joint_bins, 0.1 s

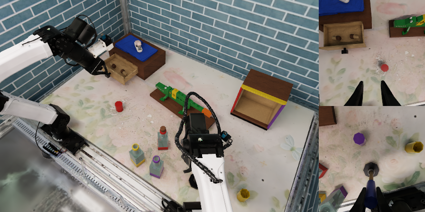R joints 36 51 45 -71 14 48, 151 -246 139, 31 -7 -95, -25 -97 -1, 17. L joints -6 59 59 -59 2 3, 253 267 214, 51 -9 -85, -19 -98 0, 30. Camera -164 -296 817, 51 35 -78, 57 -82 0

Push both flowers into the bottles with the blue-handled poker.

130 129 126 132 128 129 7 130 131 127 136 124 120 83
